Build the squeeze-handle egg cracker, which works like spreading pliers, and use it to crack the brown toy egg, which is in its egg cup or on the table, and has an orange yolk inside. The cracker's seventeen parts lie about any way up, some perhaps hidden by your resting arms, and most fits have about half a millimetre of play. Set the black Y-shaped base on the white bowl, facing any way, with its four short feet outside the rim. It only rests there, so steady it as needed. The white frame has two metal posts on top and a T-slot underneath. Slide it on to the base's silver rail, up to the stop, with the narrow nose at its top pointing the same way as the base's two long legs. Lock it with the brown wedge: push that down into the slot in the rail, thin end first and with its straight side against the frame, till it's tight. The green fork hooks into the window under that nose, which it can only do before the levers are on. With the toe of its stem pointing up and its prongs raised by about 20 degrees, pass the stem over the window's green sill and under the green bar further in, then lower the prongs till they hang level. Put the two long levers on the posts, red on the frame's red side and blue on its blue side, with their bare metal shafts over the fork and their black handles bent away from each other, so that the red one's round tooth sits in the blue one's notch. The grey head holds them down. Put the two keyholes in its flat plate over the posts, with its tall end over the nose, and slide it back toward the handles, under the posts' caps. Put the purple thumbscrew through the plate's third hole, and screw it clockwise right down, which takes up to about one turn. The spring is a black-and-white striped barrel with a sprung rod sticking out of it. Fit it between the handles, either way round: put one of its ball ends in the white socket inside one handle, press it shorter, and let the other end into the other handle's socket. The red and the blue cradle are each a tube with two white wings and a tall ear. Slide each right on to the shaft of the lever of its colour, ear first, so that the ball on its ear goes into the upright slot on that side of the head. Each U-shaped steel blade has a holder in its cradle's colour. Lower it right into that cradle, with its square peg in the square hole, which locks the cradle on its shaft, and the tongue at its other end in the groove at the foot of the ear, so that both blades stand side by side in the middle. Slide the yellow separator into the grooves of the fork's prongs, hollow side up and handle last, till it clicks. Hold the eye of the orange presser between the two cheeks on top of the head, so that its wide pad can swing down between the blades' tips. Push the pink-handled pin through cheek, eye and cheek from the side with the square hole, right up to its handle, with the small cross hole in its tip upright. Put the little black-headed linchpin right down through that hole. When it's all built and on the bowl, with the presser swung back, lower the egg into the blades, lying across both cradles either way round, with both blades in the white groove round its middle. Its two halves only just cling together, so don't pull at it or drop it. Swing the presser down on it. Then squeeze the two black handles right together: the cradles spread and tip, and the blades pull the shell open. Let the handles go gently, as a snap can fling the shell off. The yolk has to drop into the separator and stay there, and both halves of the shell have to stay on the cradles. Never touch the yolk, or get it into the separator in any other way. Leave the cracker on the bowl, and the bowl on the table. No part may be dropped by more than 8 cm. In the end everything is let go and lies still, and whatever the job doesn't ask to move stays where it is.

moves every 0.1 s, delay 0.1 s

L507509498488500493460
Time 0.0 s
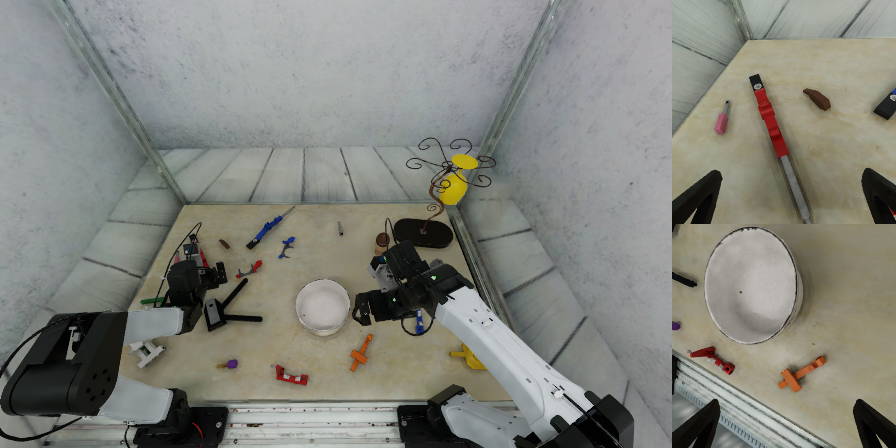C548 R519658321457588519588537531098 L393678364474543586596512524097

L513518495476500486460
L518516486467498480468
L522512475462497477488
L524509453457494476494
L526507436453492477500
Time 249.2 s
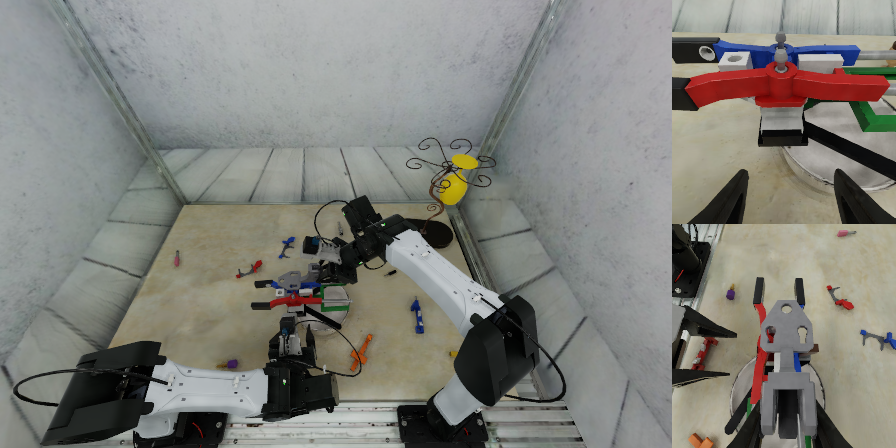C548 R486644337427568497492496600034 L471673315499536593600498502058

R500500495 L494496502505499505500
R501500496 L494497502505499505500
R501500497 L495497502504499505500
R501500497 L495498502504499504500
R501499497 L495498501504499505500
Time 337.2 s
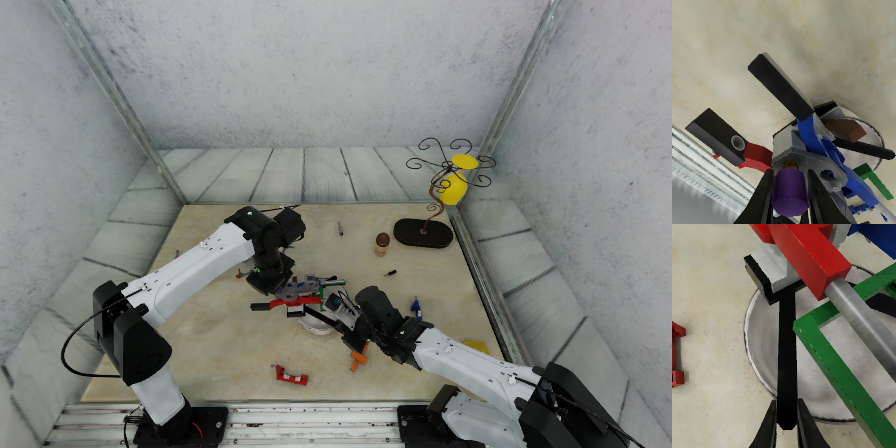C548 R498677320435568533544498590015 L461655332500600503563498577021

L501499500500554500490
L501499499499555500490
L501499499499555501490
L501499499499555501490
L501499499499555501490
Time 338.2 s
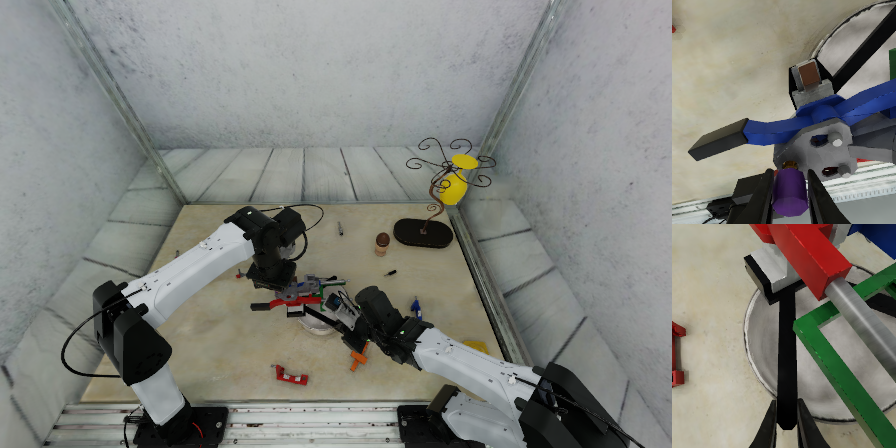C548 R498677320435568533544498590015 L459655334502600502594498465021

L500499498499556501490
L499499498499556501490
L499499498499541501490
L499499498499526501490
L499499498499514501490
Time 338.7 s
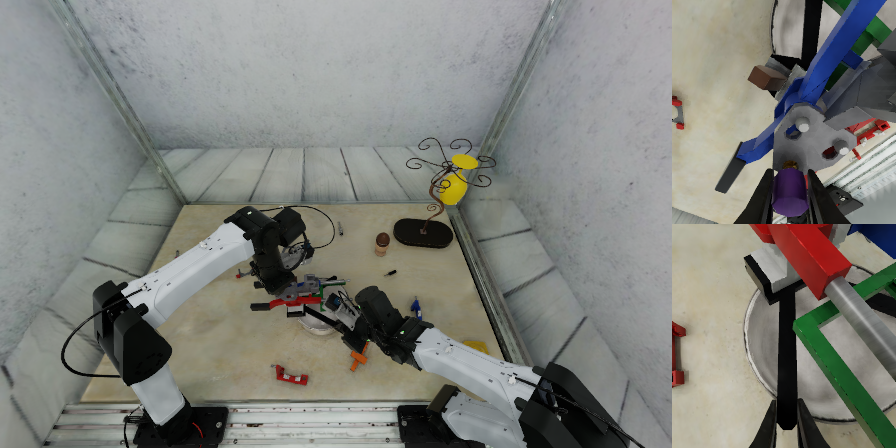C548 R498677320435568533544498590015 L459655336503600500559499419021

L498499498499508501490
L498500498499506501490
L498499498499504501490
L498499498499503501490
L498499498499503501490
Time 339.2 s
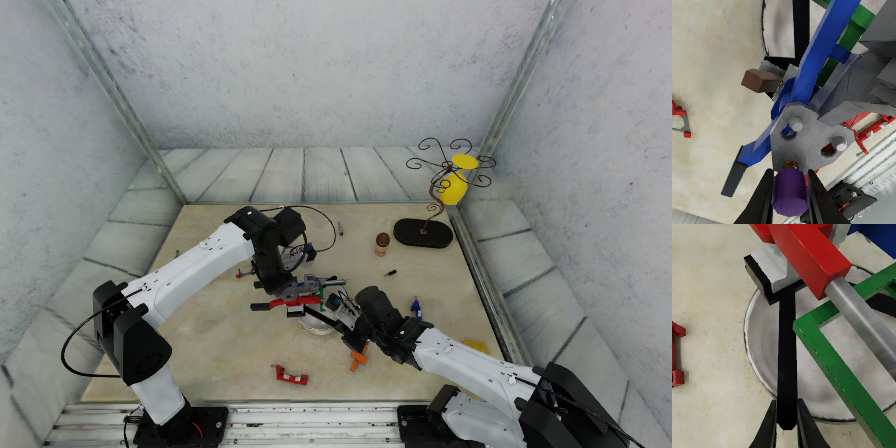C548 R498677320435568533544498590015 L459655336503600500553499415021

L498499498499503501490
L498499498
L498499498
L498499498
L498499498
L498499499
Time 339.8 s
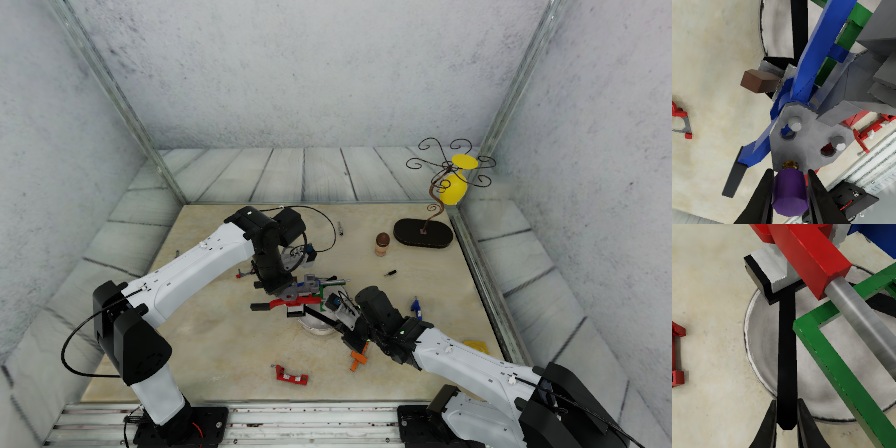C548 R498677320435568533544498590015 L459655336503600500552499414021

L498499498
L498499498
L498499499
L498499498
L498499498
L498500499
L498499499
L498499498
L498500498
L498499498
L498499499
L498499499500499501514
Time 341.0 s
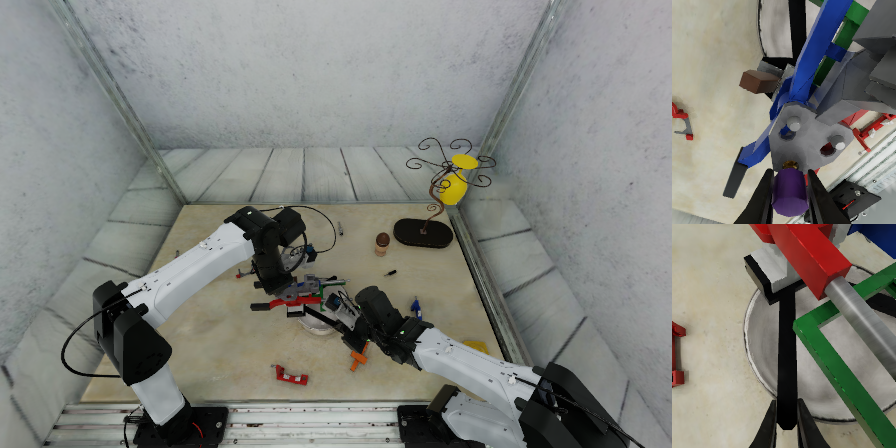C548 R498677320435568533544498590015 L459655336503600500550498414021

L498499498500499501514
L499499499500499501510
hold
L502499502
L503499503
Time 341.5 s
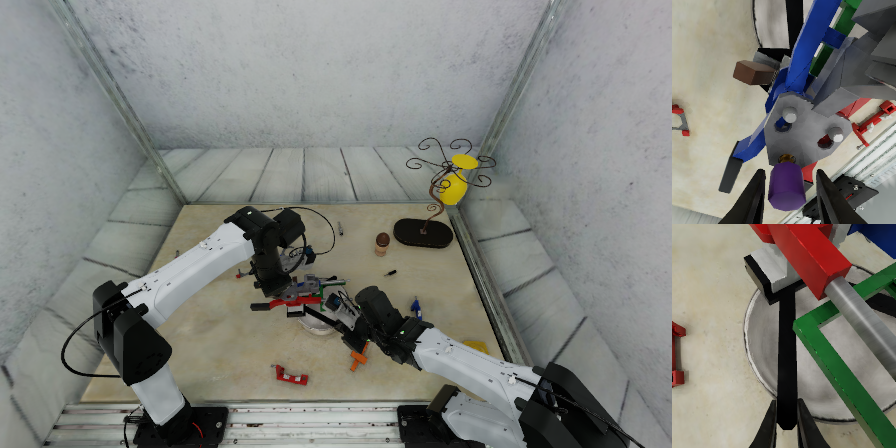C548 R498677320435568533544498590015 L458655335501600497550497414033

L503500504502478499500
L503499504502456498500
L503499504502438498500
L504499504502428498500
L503499504502423498500
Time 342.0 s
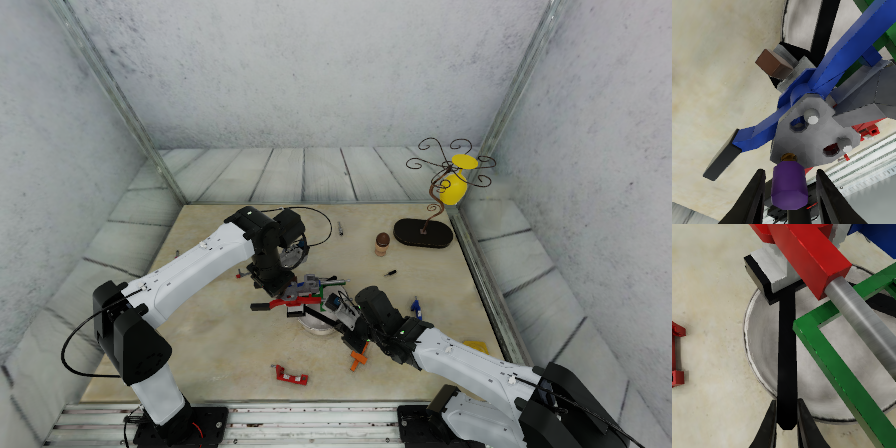C548 R498677320435568533544498590015 L458655334501600498578498437033

L503499504502421498500
L504499504502420498500
L504499504502419498500
L504499504502419498500
L504499504502419498500
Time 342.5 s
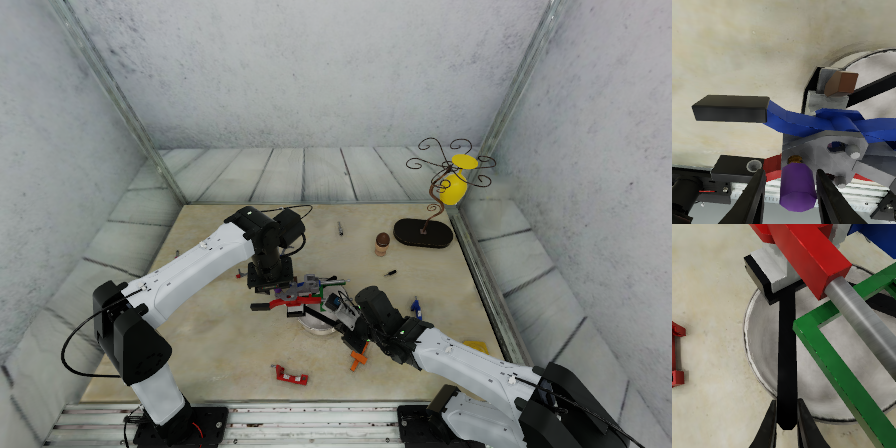C548 R498677320435568533544498590015 L459655332500600501597500524033

L504499504502419498500
L504499504502419498500
L504499504502440498479
L504499504502462498479
L503499502501479499489
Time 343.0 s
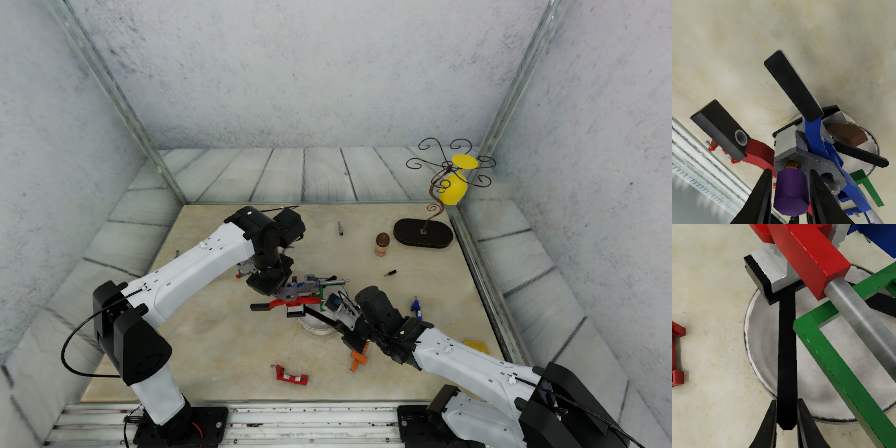C548 R498677320435568533544498590015 L461655332499600502546498589022

L502499501501488499492
L502499501501493499492
L502499501501495500492
L501499501501497500490
L501499502
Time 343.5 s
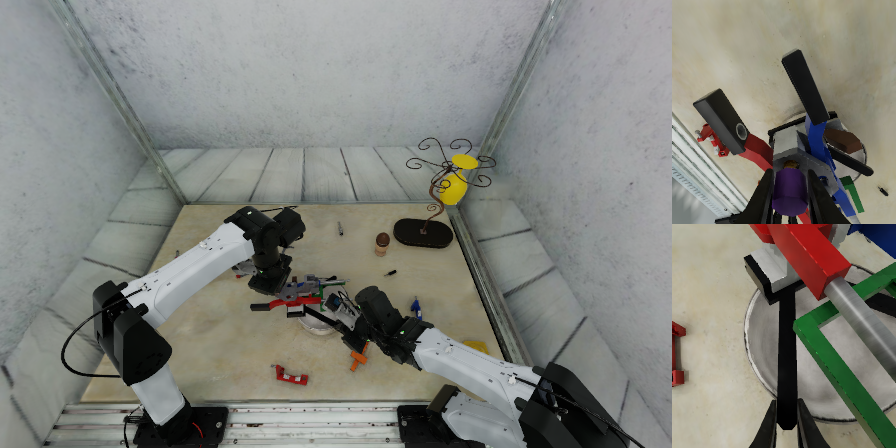C548 R498677320435568533544498590015 L462655332499600502535498594021

L501500502
L502499501
L502499501
L501499501
L501499502
L501500502
L502499501
L502499501
L501499501
L501499502
L501499502
L501499501
L502499501
L502499501
L501499502
hold
L501499501
hold
L501499501
L501499501
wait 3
L501499502501513500490
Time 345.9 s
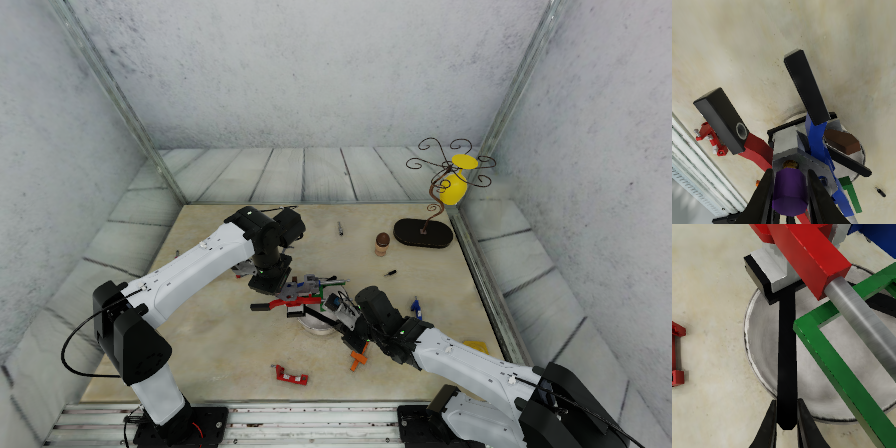C548 R498677320435568533544498590015 L462655332499600503534498594021

L500499502501528500490
L500500502500541500490
L501500501500548500490
L501500501500552500490
L501500501500553500490
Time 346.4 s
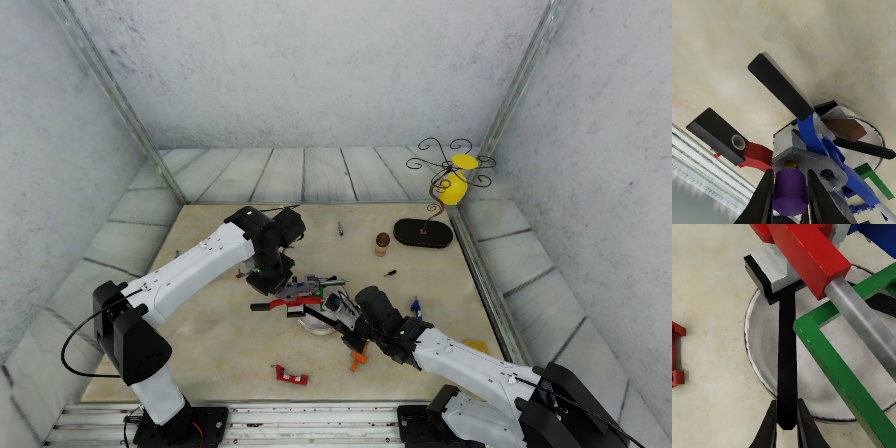C548 R498677320435568533544498590015 L461655332500600503563498577021

L501500501500554500490
L501500500500555500490
L501500500500555500490
L501500500500555500490
L501500499500555500490
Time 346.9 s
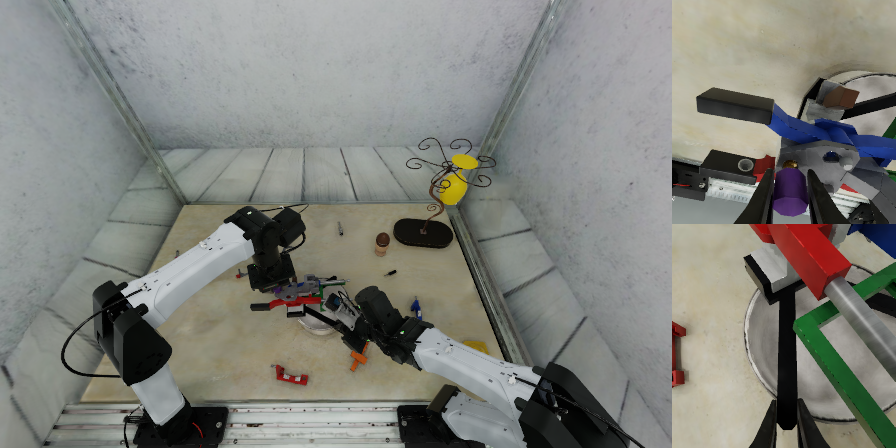C548 R498677320435568533544498590015 L459655333501600503596498526021

L501500499499555500490
L501500499499555501490
L501500499499555501490
L501500499499555501490
L500500499499555501490
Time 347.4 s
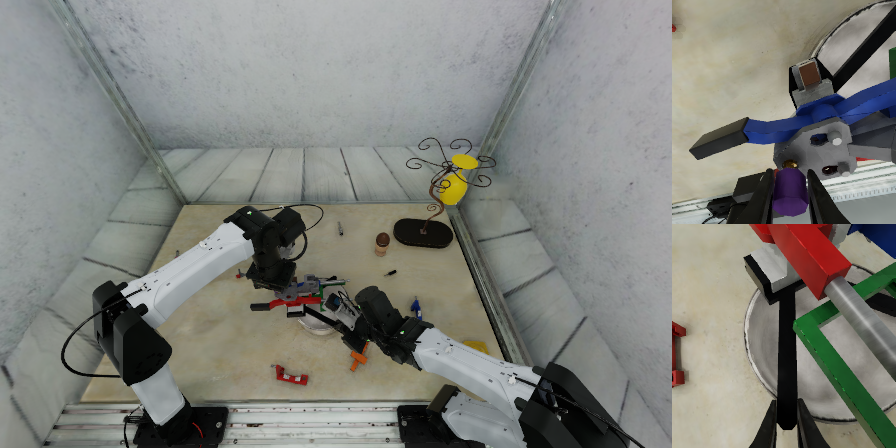C548 R498677320435568533544498590015 L459655334502600501594498465021

L500501499499555501490
L500501499499555501490
L499501499499541501490
L499501499499527501490
L500501499499515501490
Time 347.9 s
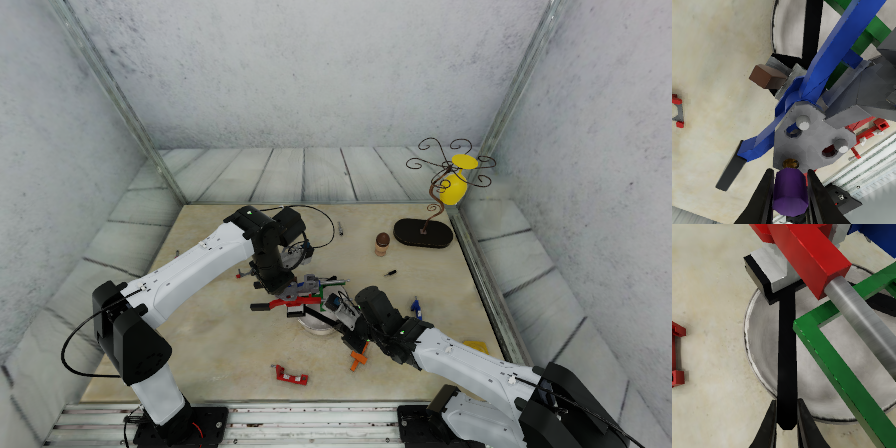C548 R498677320435568533544498590015 L459655336502600500560499420021

L500501498499509501490
L499501499499506500490
L499501499499504500490
L499501499499503500490
hold
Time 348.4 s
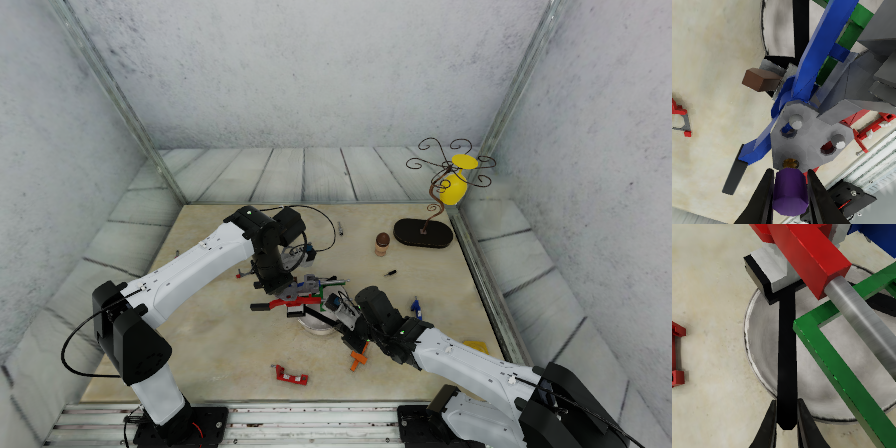C548 R498677320435568533544498590015 L459655336502600500553499415021

L500501498499503500516
L500501498499503500516
L500501499499502500511
hold
L502501501
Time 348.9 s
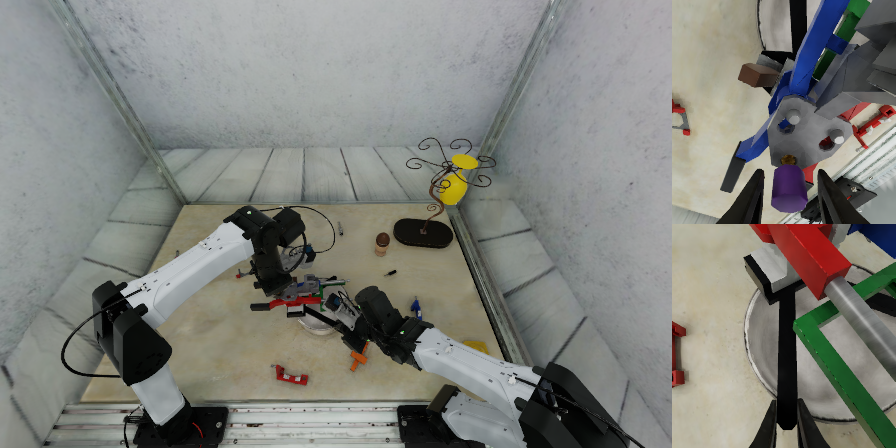C548 R498677320435568533544498590015 L458655335501600498552498415035

L502501502
L502501502
L502501502
L502501502
L503501502
L503501502
L502501502
L502501502
L502501502
L502501502
L502501502
L502501502
L502501502
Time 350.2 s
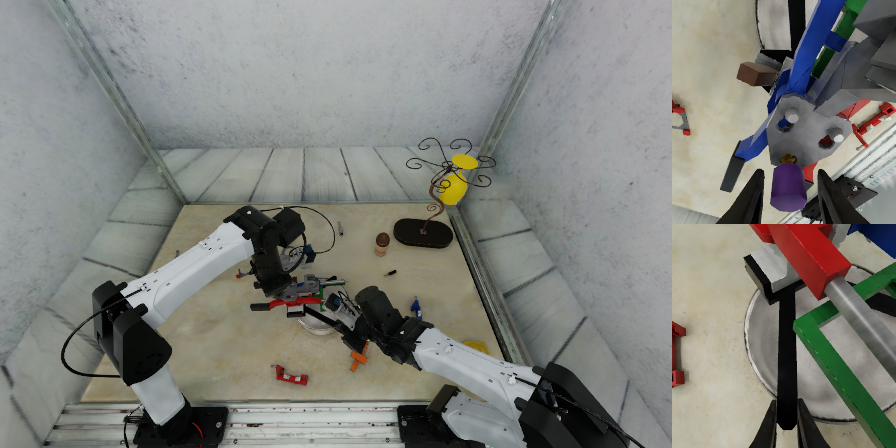C548 R498677320435568533544498590015 L458655335501600498551498414035

L502501502
L501501502
hold
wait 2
L500501500500478500500
L500501500500456500500
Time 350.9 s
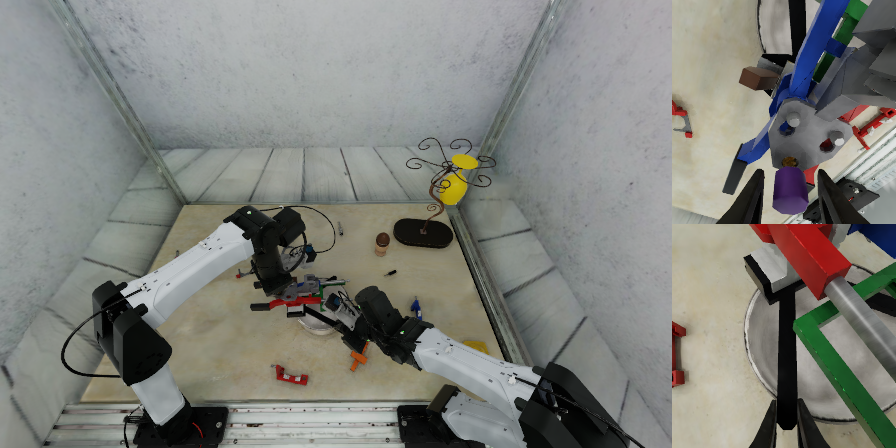C548 R498677320435568533544498590015 L458655336502600499552498415035

L500501500500438500500
L500501500500429499500
L500501500500424499500
L500501499500422499500
L500501499499420499500
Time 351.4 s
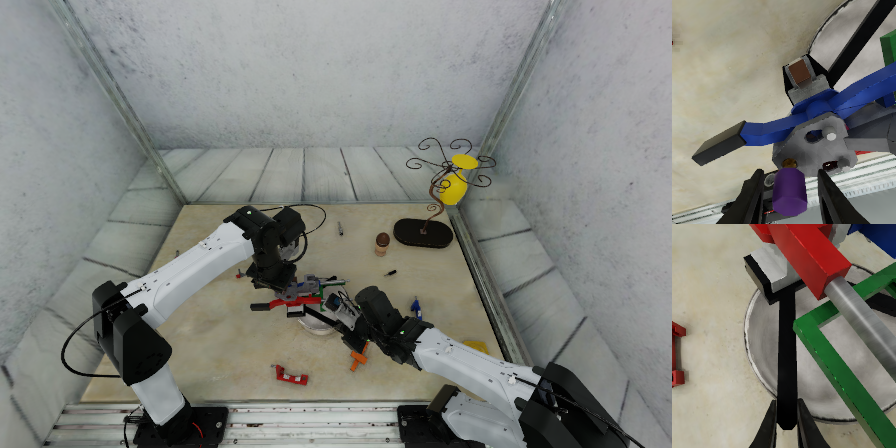C548 R498677320435568533544498590015 L459655334503600501595498469035

L500501498499420499500
L500501498499420499500
L500501498499419499500
L500501498499419499500
L499501498499419499500
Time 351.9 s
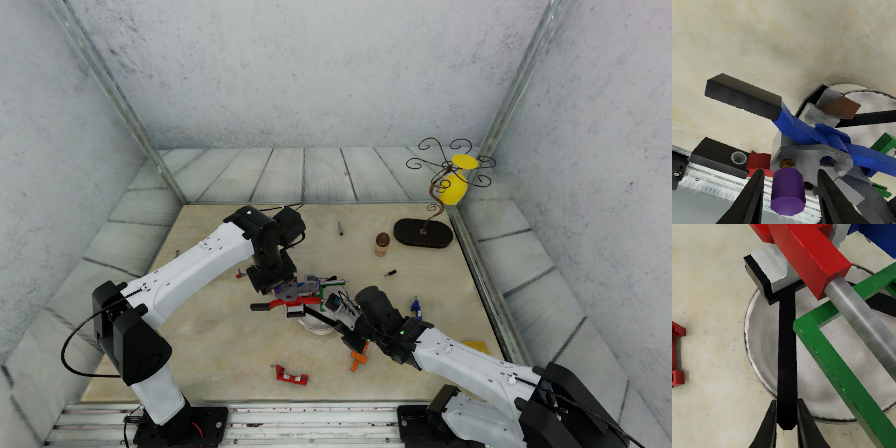C548 R498677320435568533544498590015 L461655333501600504581497558035

L499501498499441500477
L499501497499463500477
L499501497499480500488
L499501498499489500493
L499501498499493501493
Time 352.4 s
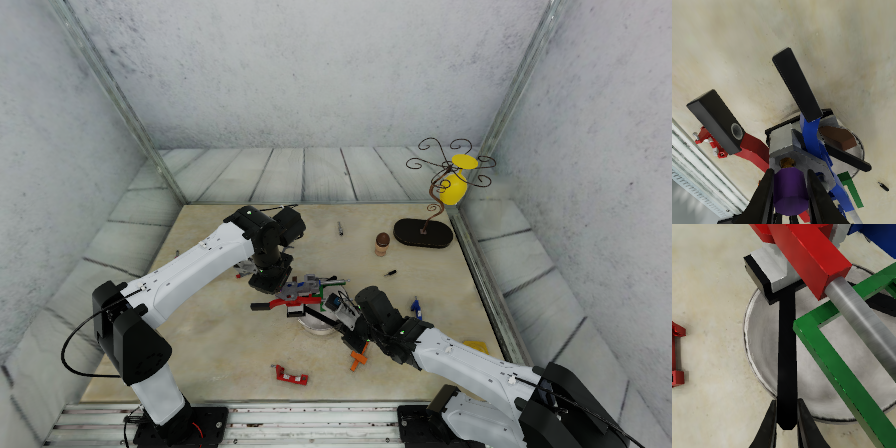C548 R498677320435568533544498590015 L462655333500600504538496593020

L499501498499496501493
L499501498499497501490
L499501498
L499501498
L499501498
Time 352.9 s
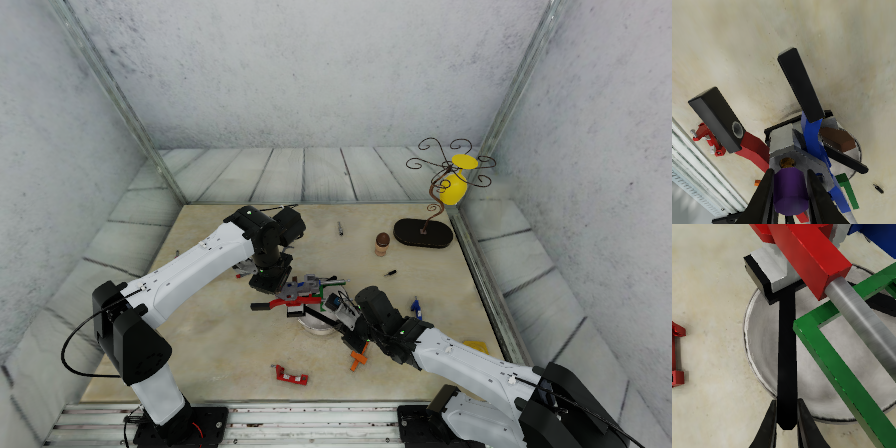C548 R498677320435568533544498590015 L462655333500600504535496594020

L499501498
L499501498
L499501498
L499501498
L499501498
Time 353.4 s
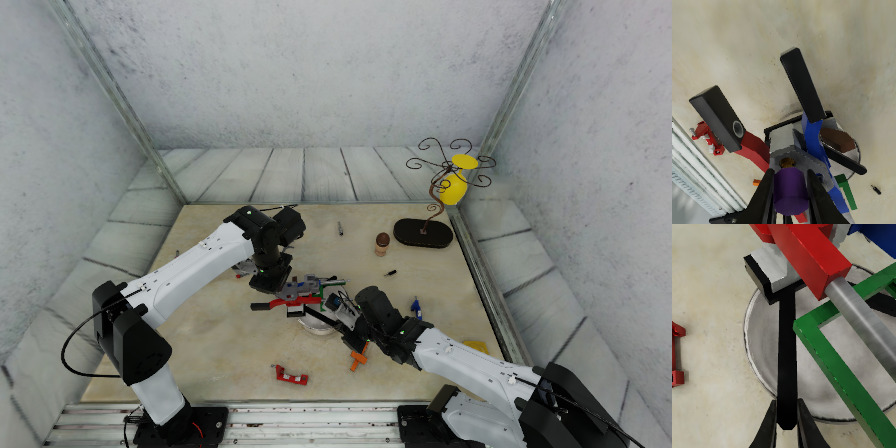C548 R498677320435568533544498590015 L463655333500600504533496594020

L499501498
L499501499
L499501499
L499501499
L499501499
L498501499
L498501499
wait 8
L499501499499508500490
L499502499499515501490
L499503498499522501490
L500504498499525501490
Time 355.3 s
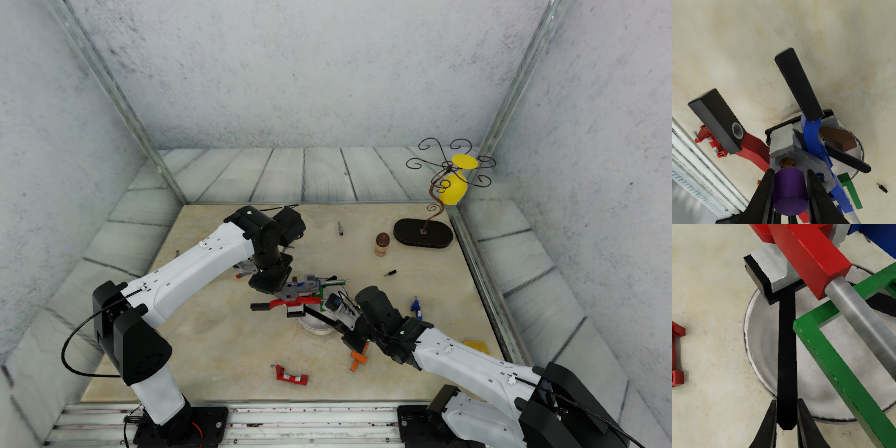C548 R498677320435568533544498590015 L462655333500600504540497592020

L499505498499527501490
L499506498498528501490
L498506498498529501490
L498506498498529502490
L499506498498529502490
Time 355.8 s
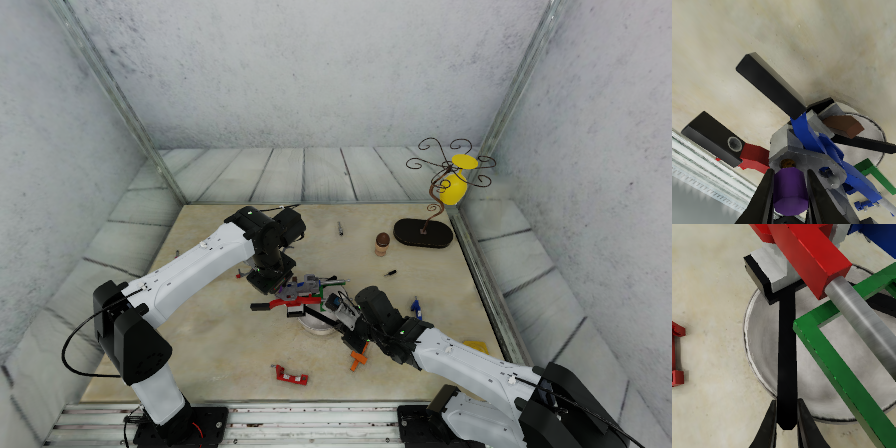C548 R498677320435568533544498590015 L462655332501600503566497575020

L499506498498529502490
L498506498498529502490
L498506498498529502490
L498506499499529502490
L498506499499529502490
